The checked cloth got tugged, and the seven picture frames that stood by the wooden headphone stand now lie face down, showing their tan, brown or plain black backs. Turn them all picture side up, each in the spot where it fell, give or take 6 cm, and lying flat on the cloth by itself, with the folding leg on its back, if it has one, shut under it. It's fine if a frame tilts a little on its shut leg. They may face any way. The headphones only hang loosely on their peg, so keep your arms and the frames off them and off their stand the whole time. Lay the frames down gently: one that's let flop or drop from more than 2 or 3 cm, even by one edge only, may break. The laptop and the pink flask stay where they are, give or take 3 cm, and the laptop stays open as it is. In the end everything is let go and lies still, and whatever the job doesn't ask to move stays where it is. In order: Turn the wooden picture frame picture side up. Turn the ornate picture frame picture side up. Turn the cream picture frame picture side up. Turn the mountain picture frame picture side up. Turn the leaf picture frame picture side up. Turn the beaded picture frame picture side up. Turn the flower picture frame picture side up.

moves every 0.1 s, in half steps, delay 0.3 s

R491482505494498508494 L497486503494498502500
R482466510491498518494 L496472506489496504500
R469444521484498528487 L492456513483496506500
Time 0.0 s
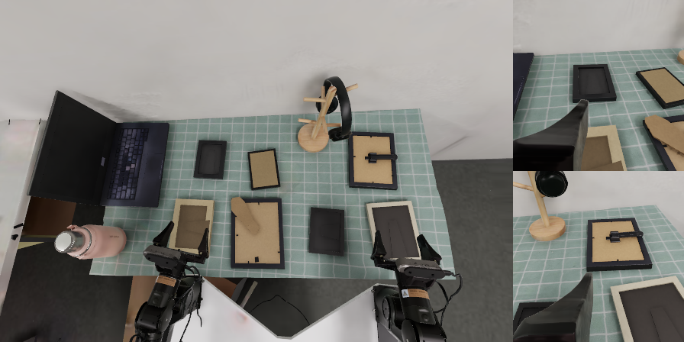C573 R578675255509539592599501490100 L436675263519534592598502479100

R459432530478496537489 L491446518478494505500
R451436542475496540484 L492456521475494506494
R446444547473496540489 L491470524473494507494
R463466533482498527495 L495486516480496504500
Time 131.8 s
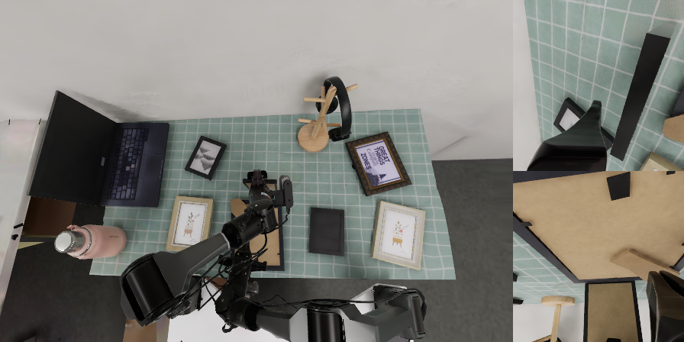C573 R473707249510575566401502514000 L484690295489586550501550414085

R497498505 L525508487491506490490
L525502492494506489500
L524496496496504489500
L525494500499504490500
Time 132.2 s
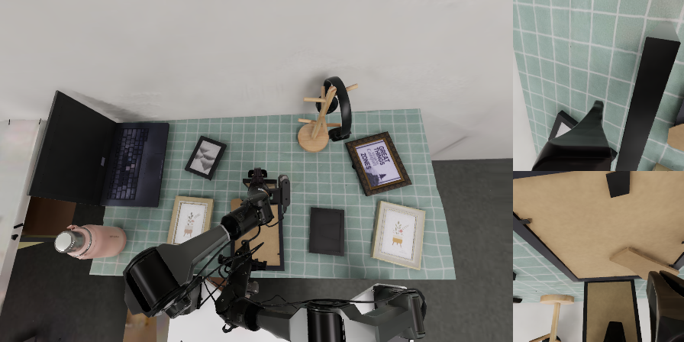C573 R473707250510574567401501513000 L484697294491590543497543410077

L525488506501504489500
L525484504499506490472
L523482501494506489472
L523480499491506490485
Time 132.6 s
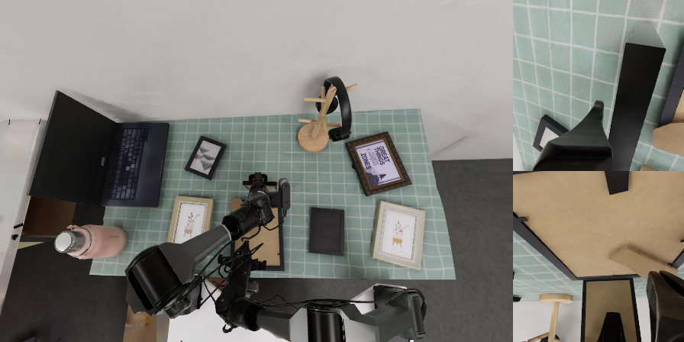C573 R473707250510574567401501513000 L484700291491592538498538408077

L523478499491504490500
L524474509497502491460
L525472517503502491460
L524470522508502491472
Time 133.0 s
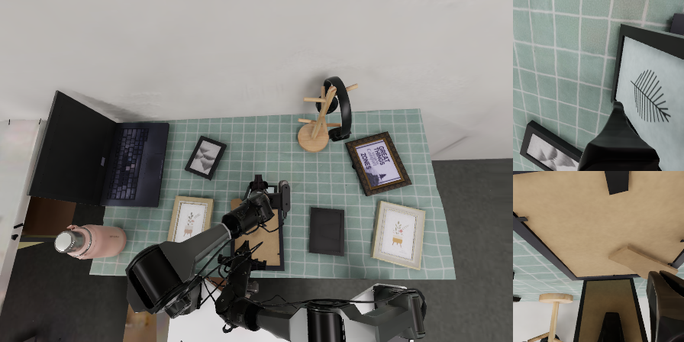C573 R473707250510574567401501513000 L484701288492595530496530405050

L521476518508504491487
L515486508504504494494
L515486508504504494494
L515488506503502495494
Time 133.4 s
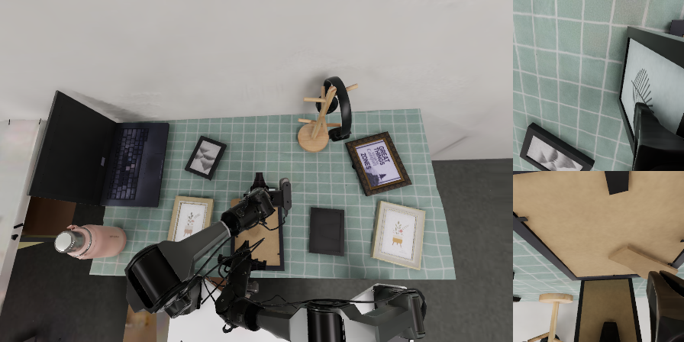C573 R473707250510574567401501513000 L485699289494595531497531405014

L513488506
L510490505
L508490506
L508492504
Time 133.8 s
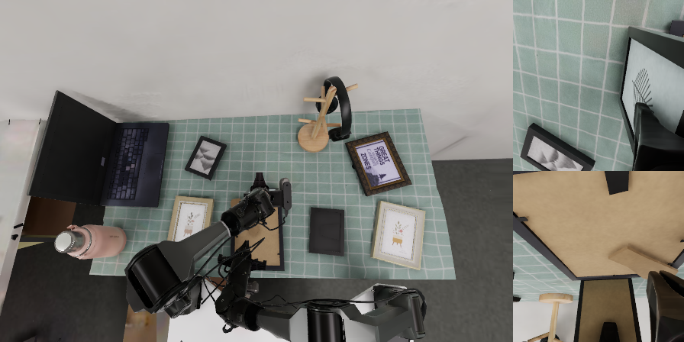C573 R473707250510574567401501513000 L486699289494595531497530405013

L506492504
L504492505
L502494506
L501494504
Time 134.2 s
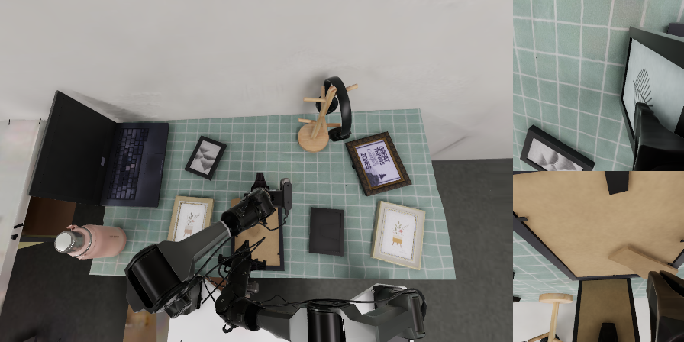C573 R473707250510574567401501513000 L486699289495595530496530405013

L501496504
L501496502
R499498492 L499478517510492499490
R499498484500496500500 L498458532516482499490
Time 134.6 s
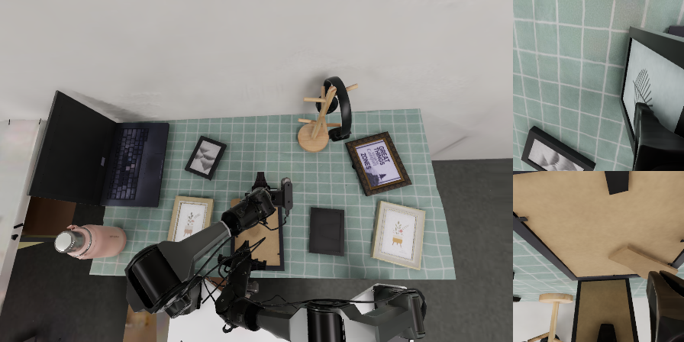C573 R473707250510574567401501513000 L487699289496595531497531405013

R499496484 L498460551528472501490
R497496484 L495468563533468504490
R496494489 L495490569535466505490
R497494492 L493508570534464508490
R496494495 L495520569533464510490
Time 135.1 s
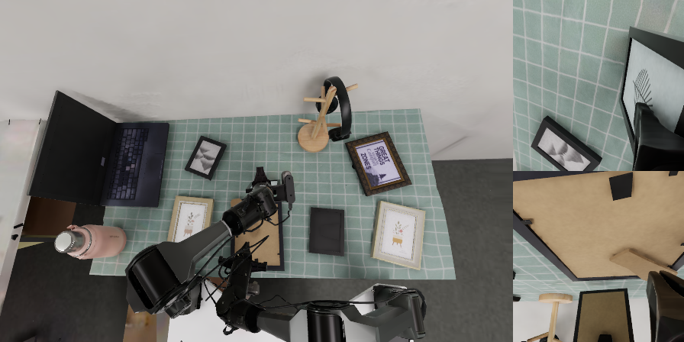C573 R473707249509574567401502511000 L487694295493592539507540408013

R498494494 L495524569533464512490
R498494494 L496528571534464514490
R499496496 L496532571535464516490
L496540565530466515490
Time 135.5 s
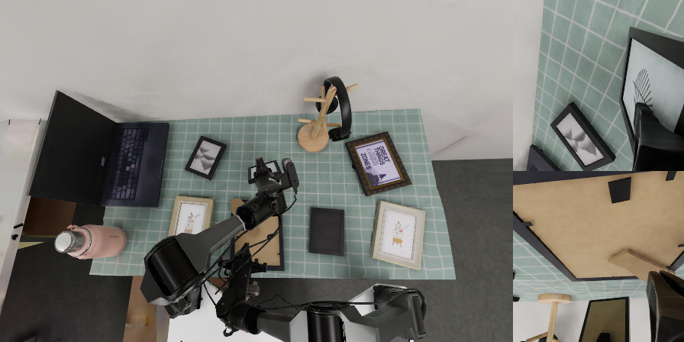C573 R473707248509574567401502511000 L488695308480581555524558422013

L495548556528470516490
L495538535518482511490
L493526517511490509490
L492510507504496507507
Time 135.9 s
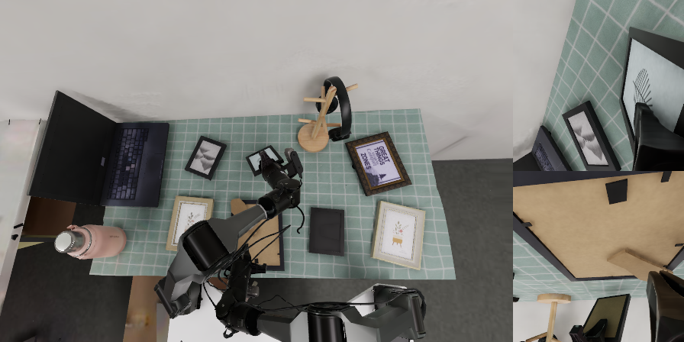C573 R472707248508574567401501511000 L488702318463570562533572439013

L492508503
L496510499501500504521
L497512497503502501521
L496520499503504501536
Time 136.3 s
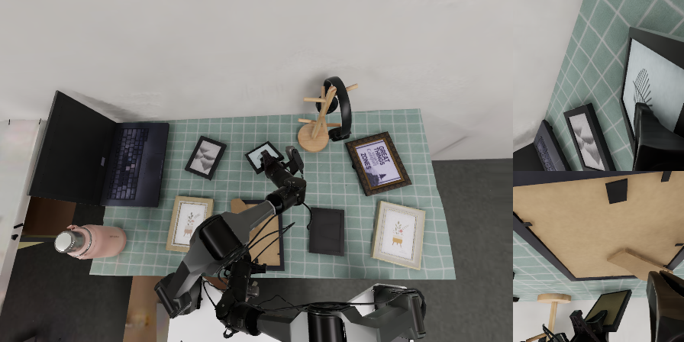C573 R472707248508574567401501511000 L488705321460566563534575443013

L496528499503506501525
L494532502503506501534
L491536505501506502523
L488538508501506502528
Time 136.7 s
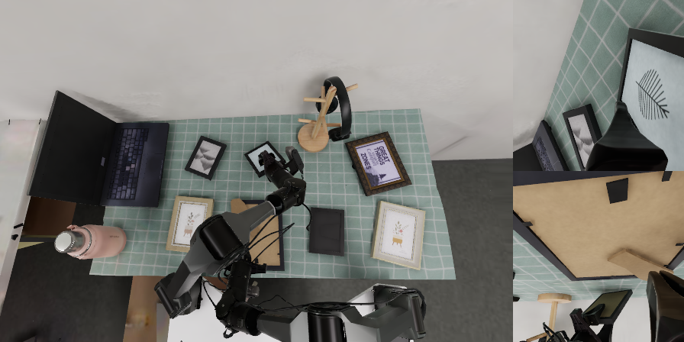C573 R472707248508574567401501511000 L488706321461566564535575444057

L487536511501504502518
L498528486499502503509
L511522458
L521516442
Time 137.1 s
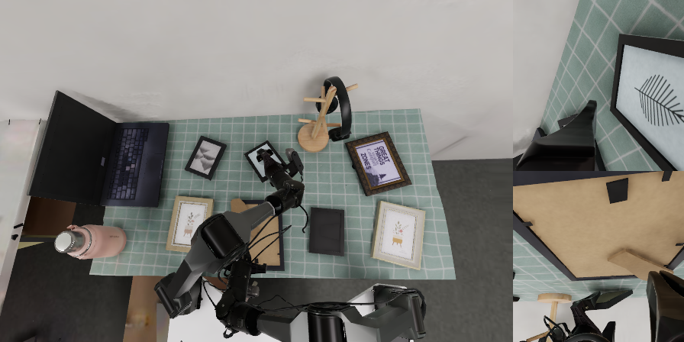C573 R472707248508574567401501511000 L489710322464566566534575444096

L524512437
L508510455
L501500464500496506500
L496494468500496506500
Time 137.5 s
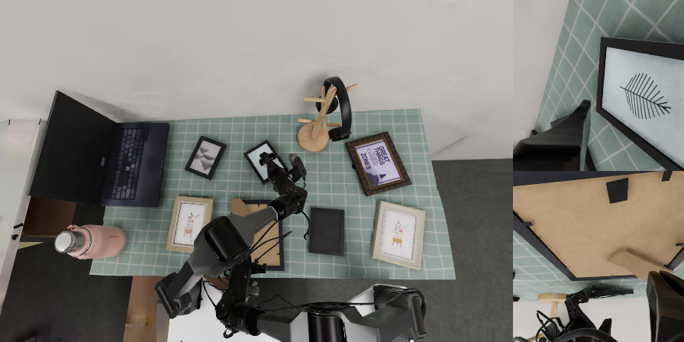C573 R472707248508574567401501511000 L493711315466566567534575443096

L494494475500496506500
L491488480
L489482487
L488480489
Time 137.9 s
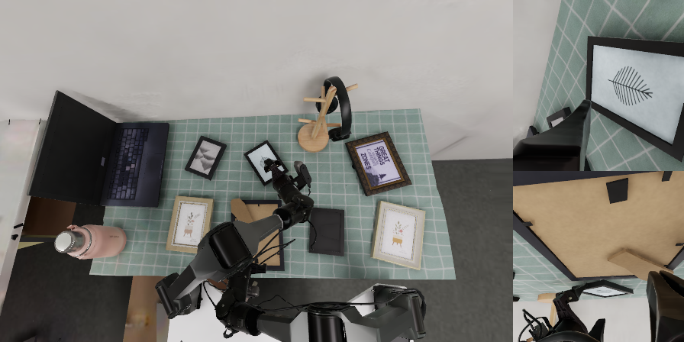C573 R472707248508574567401501511000 L496711311465565567533576443096

L488480489
L490482489
L491482490
L491482490
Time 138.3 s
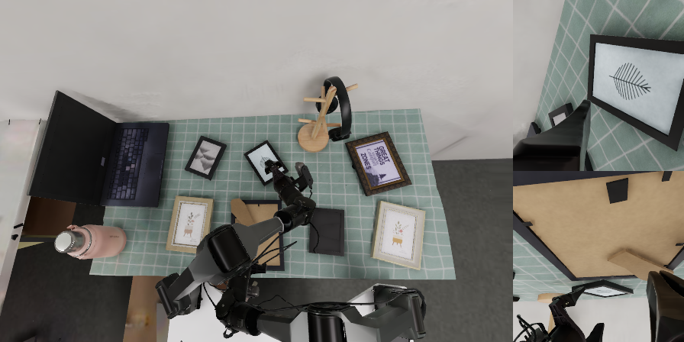C573 R472707248508574567401501511000 L496708310465565567534576444096

L491488492
L492492494
L490496495
L491498497
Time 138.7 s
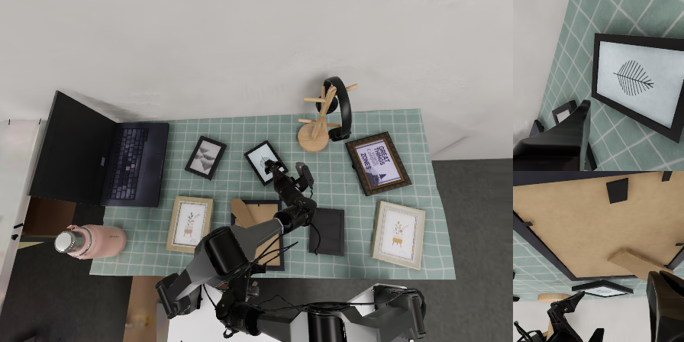C573 R472707248508574567401501511000 L496705309464565567534576444096

L491498497
L491498497
L492498496
L492500496
L495502497
L497502497
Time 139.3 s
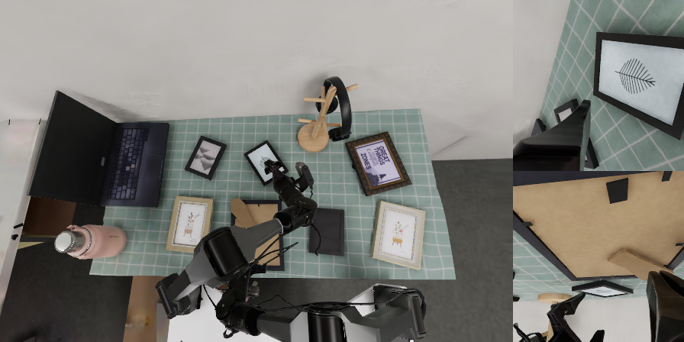C573 R472707248508574567401501511000 L496705309464565567533576444096

hold
hold
hold
hold
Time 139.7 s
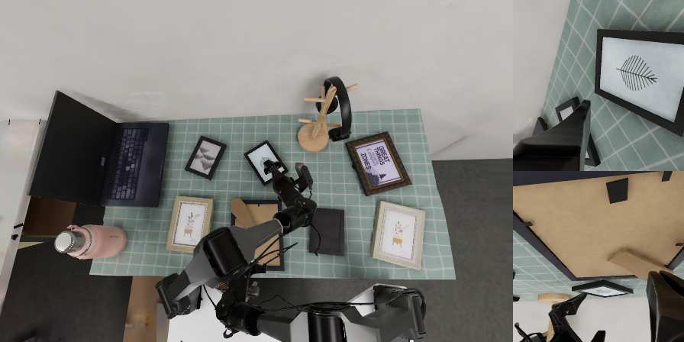C573 R472707248508574567401501511000 L495705308463565566532576444096

R501492496499500503500 L505498496491502497500
R503484489498500507500 L508498493482506496500
R507478483495498510500 L515494489472510490500
R508478479492498513500 L522492491465512484500
R507490477490496516500 L523486492461516479494
R507502477490498516500 L521484493461518479494
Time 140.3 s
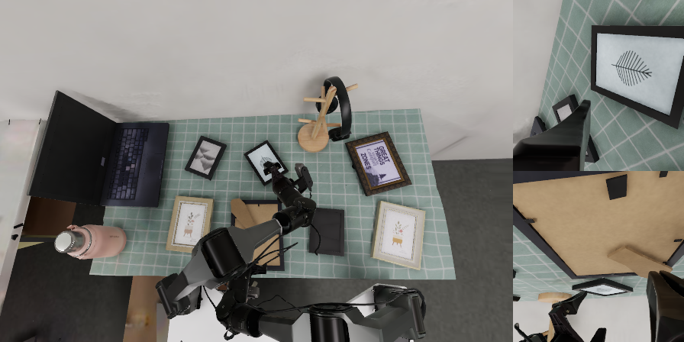C573 R473704247507574567401499511000 L495705306464570561531571437096

R508518474488498515500 L513484494461518479493
R508526474488496515500 L506484494461518479500
R511530471486496515500 L499486492461518477495
R513530468485496513500 L495486491463518477500
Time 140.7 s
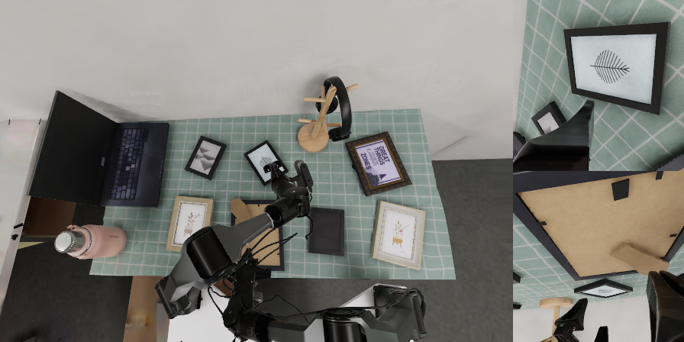C573 R475702244501577564401493511000 L496703303473584548531554422090

R511524465485496513500 L490490489463518477500
R512518460487496513500 L489494487464518474500
R513508456488498515500 L488502483466518473500
R515504455486498515500 L488508477466518473500
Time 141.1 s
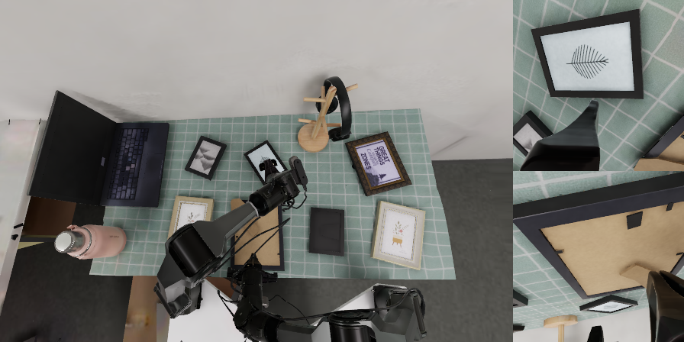C573 R479707239495581558402486511000 L493701300486596526528529408085

R513502458485498513500 L491516473466518473500
R513502458485498513500 L492520471466518473500
R512506460485498511500 L493524466466518473500
R513512464485498511500 L492528463467518475500
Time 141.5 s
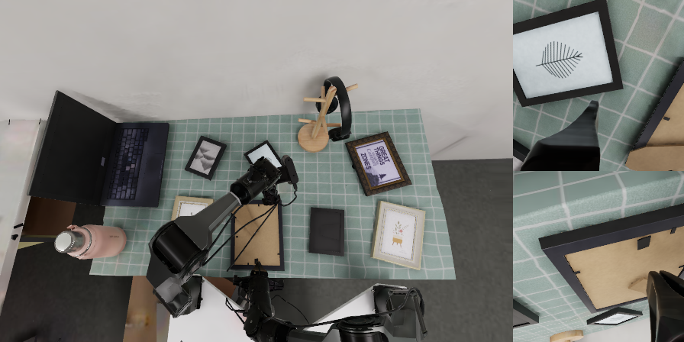C573 R482707232489584553403480512000 L491702295500600505522505402085

R508512474488498508500 L496522474477512482500
R508516479489498506500 L496522474480510485500
R504516482491496505500 L496526476481508487500
R503516484491496505500 L496528474481508487500
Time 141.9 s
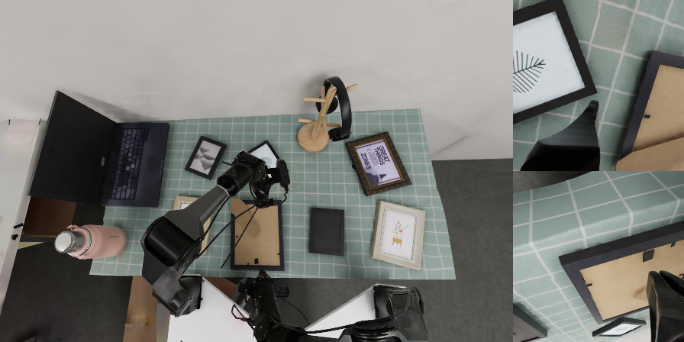C573 R485708227485587547404476513000 L490704289514598487511485402085

R502514487493496504500 L495526478482506489500
R501510489494498502500 L497522484487504492500
R501510489494498502500 L498520486487504494500
R501512489494498502500 L498520486487504494500
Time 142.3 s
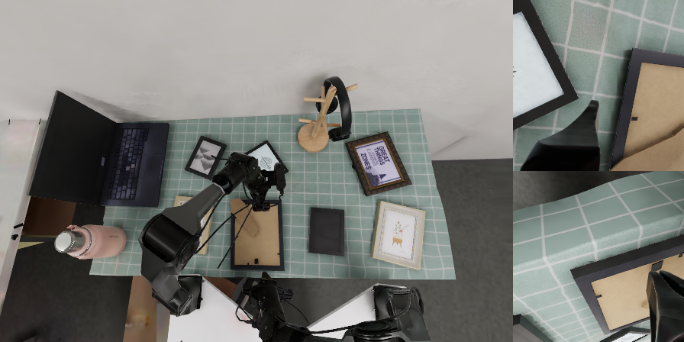C573 R486710225483588544404475514000 L489706285520596478506476403085

R502516487492498503500 L497520484487504492500
R502516487492496503500 L495522485487504492500
R503514489494496502500 L496518489489502493500
R500510494 L497516492492500496500
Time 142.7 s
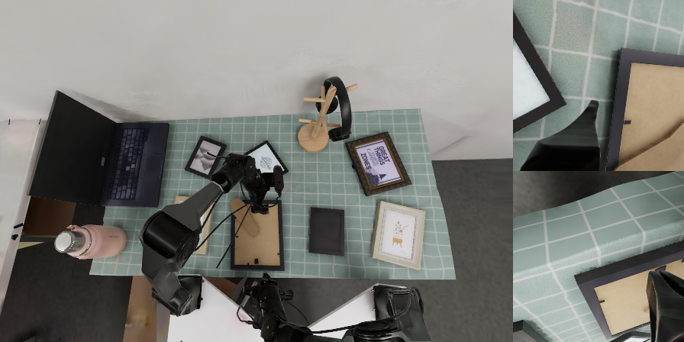C573 R487711224483589542404475514000 L489707283523593472502471404085

R498506494 L499514496
R499506496 L497512499
R499506496 L497512499
R499506496 L497512499
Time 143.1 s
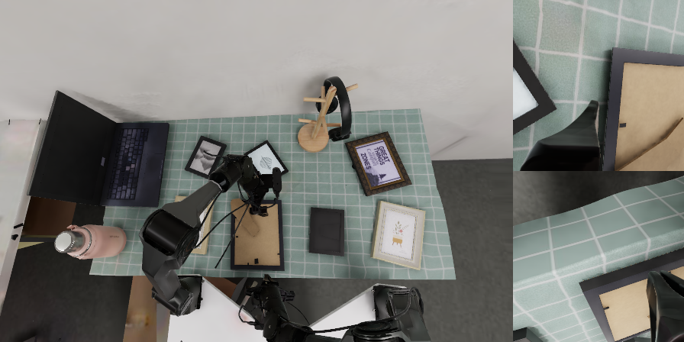C573 R487712223482590541404474514000 L489708282525592469500468405085

R499504496 L497510499
L498506501
hold
hold
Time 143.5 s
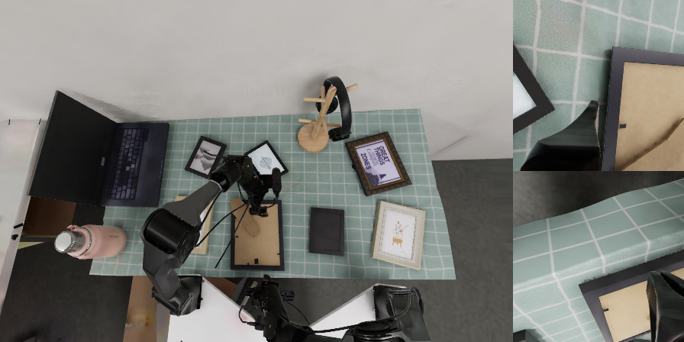C573 R487712223481590540404474513000 L489709281525591468500467406085

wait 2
R499518503 L501518496
R497534505 L501534489
R498542507 L500544487
R499542509 L503542489
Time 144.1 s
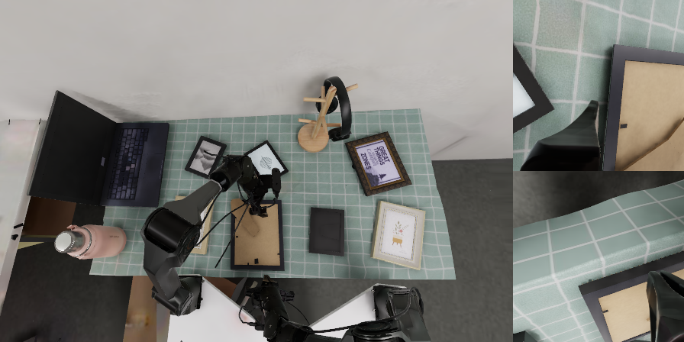C573 R487713223481590540404474513000 L489710281525591467500466406085

R500532513 L503532491
R501524516 L505522490
R503514516 L506514485500502500500
R502510514 L504508482498504501500
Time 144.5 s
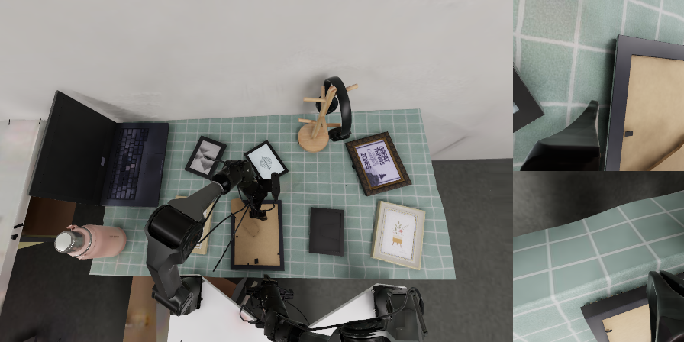C573 R486720223480590539404474512000 L488717279525591467501465406085

R502506512 L506504485
R504504513 L504504482496504501500
R507506515 L503504478496504501500
R509506514 L501504478494504502500
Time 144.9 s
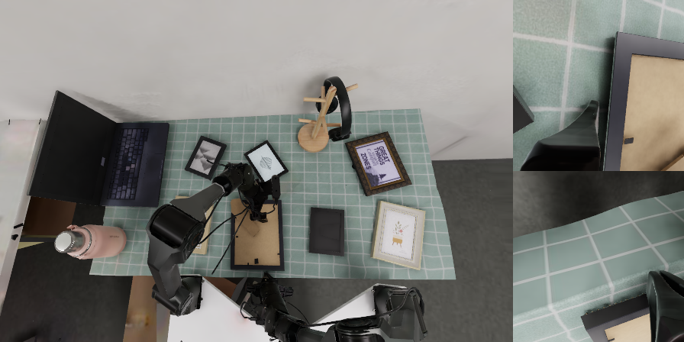C573 R486721224480590539404473512000 L488718277525591466500465406085

R509506514 L501500477496504501495
R509506514 L500494475
R509506516 L500490475
R509506514 L500490481
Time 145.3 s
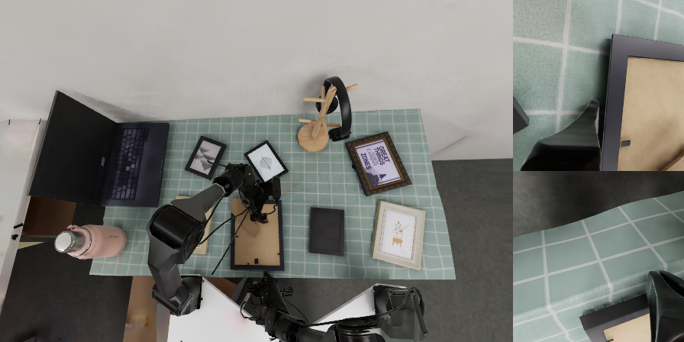C573 R486721224479590539404473511000 L488718277525590466500465406083

R509504514 L502492487
R509504514 L503492491
R509504514 L503492491
R509506514 L503492491
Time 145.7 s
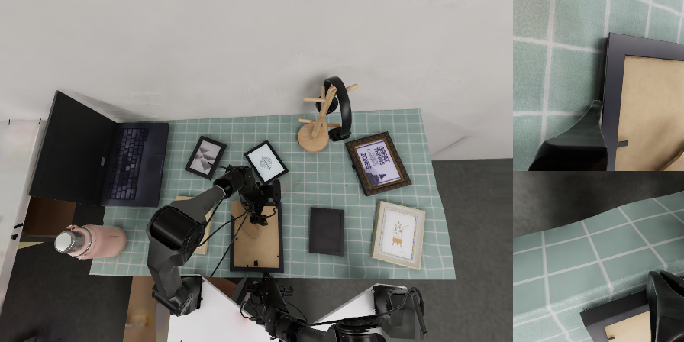C573 R486721224479590538404473511000 L488718274524590464499463407080

R509506514 L504492492
R509506514 L503492495
R509504514 L501494497
R509504514 L501494496
R509504514 L501496496
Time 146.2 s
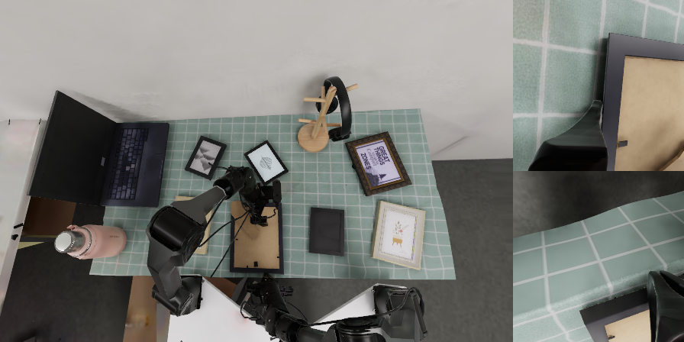C573 R486721224479590538404473511000 L488718274524590464499463407080

R509504514 L499496496
R509504514
R509504514
R509504514
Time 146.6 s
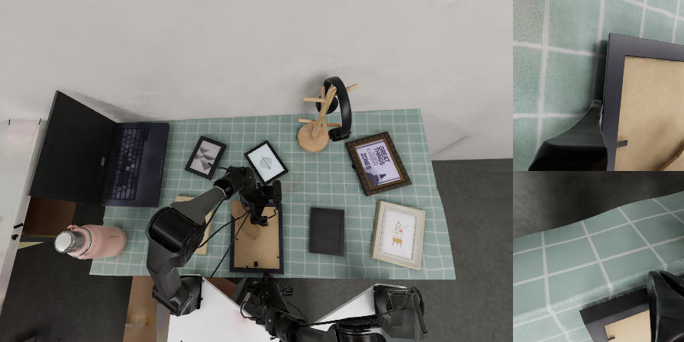C573 R486721224479590538405473512000 L489717274524590465499464407080

R509504514
R506500513 L499502515503498501500
R504494511 L499506534506496500500
R504494518 L499506549506496500500
R504496526 L501506561506498498500
R504496530 L500510551
R504496532 L497514537
R504500532 L497516522
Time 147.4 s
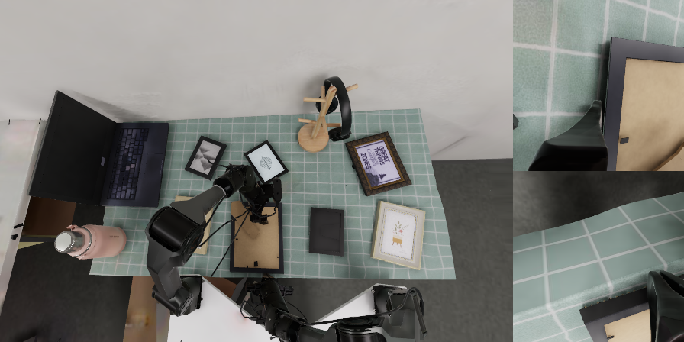C573 R486721224479590538404473511000 L489716276524590465499464407080

R506502532 L497514516504496501500
R505506522 L496516508503498501500
R504508513 L496518501
R504508511 L496516501
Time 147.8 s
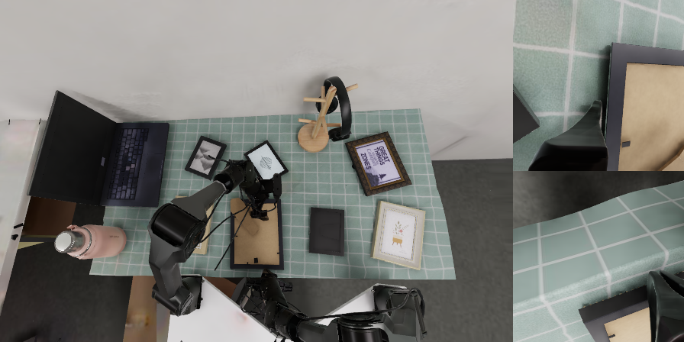C573 R486720228480590538405473514000 L489717278525590465499464407080

R506508513 L496516495499500503500
R508508512 L498512488
R509508514 L498512488
R511508513 L498508486
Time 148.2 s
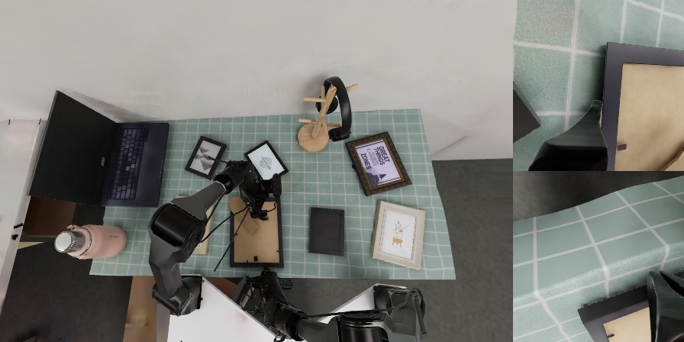C573 R486720229479590538405473512000 L489717279525591465499464407080

R511508513 L498502482
R511508515 L498498482496502501500
R511508515 L498498482494502502500
R511508515 L498500482494502502500
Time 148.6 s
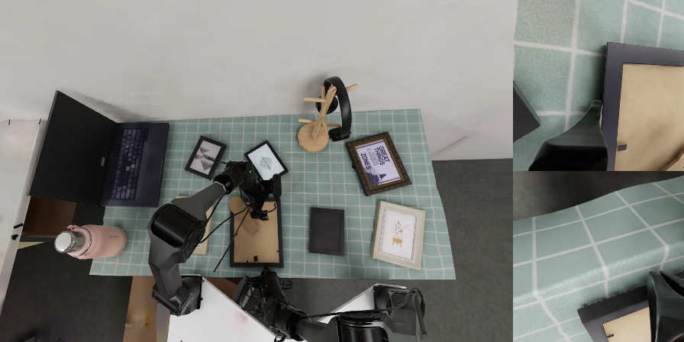C573 R485720229479590538405472511000 L489717279525591467500466406080

R511508515 L498502482494502502500
R511508515 L498502482494502502500
R511508515 L498504482492502503500
R511508515 L498504482492502503500
R511508515 L499504484494502502500
R511508515 L499504484494502502500
R511508515 L499502484494502502500
R513508515 L500502487
R514508516503504495500 L499502490
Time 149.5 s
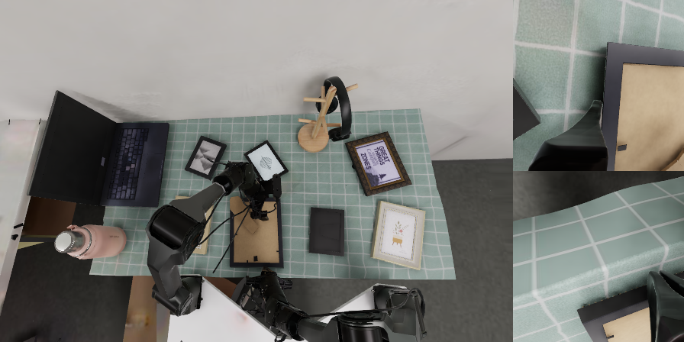C573 R485720229478590538405472511000 L489717278525591467499466406080

R514508516503504495500 L499502490
R514508516503504495500 L497502491
R514508516503504495500 L497502492
R515508518504504494500 L497502492
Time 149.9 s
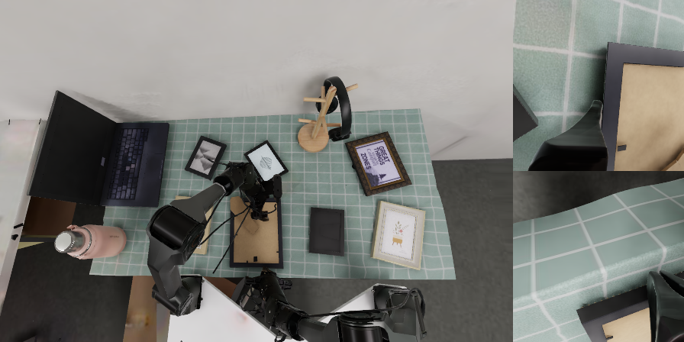C573 R485720228478590537405472511000 L489717278525591467499466406080

R515508518504504494500 L498502494
R517508520504504494500 L498502494
R517508520504504494500 L498502494
R517508520504504494500 L499502496
R515508520504506494500 L499502496
R515508520504506494500 L499502496
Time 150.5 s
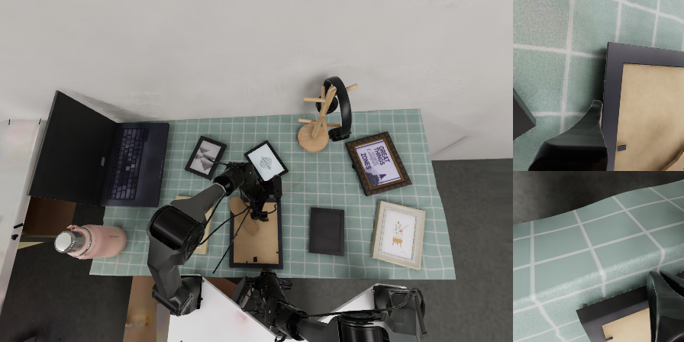C573 R485720228477590536405471511000 L489717278525591467499466406080

R517508520504506494500 L498502494
R517508520504506494500 L498502494
R517508520504506494500 L498502494
R515508520504504494500 L499502496
R515508520504504494500 L499502484
R517508520504504494500 L498502473
R518508522504506494500 L498500475
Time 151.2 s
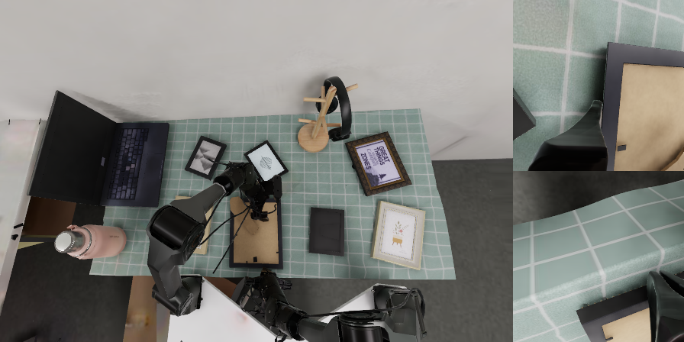C573 R485720228477590536405471511000 L489717278525591467499466406080

R521508525508506491500 L500494481
R522508529510508491500 L501486483499502498500
R523508530510508491500 L501480485501500497500
R522508529510508491500 L500468481504500499500
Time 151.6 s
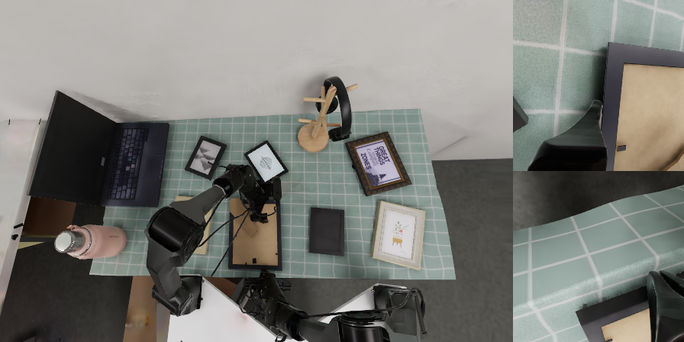C573 R484720227475591534405470511000 L489717276524591467499467406081

R523508530510508491500 L501462478506500498500
R524508528510508491500 L500448475510500499494
R524508528510508491500 L497440472513500500494
R524508528510508491500 L496434468515500499493
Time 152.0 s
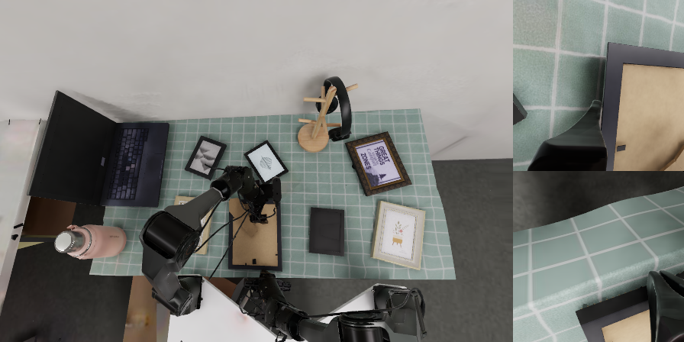C573 R484720226475591534405470510000 L489713276526592470499469405081

R524508528510508491500 L495430466516500499500
R525508525510510491500 L495434460516500499495
R525508523510510491500 L493436454516500499500
R524506522510510491500 L493438452517498501494
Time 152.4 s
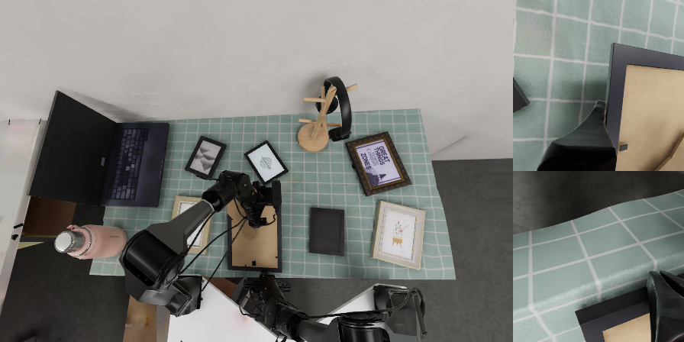C573 R484720225475591534405470510000 L489700272528594481498480402074

R524506522510512491500 L493440452519498500495
R523504520510512491500 L491446448519498500494
R523504518511512490500 L492450444519498500500
R522504516512512492500 L492454444518496498494
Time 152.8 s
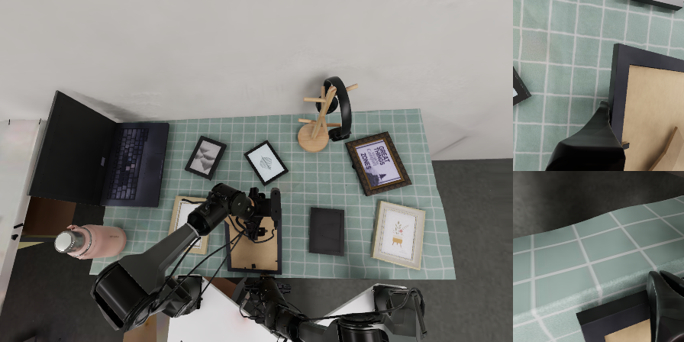C573 R484721224475591533405470508000 L489689266529595490497491400069

R518502517512510492500 L494456443518496498500
R518500515510512492500 L493462441518494498495
R516498516509512495500 L494466439520494498500
R513498515509510495500 L494470439520494498494
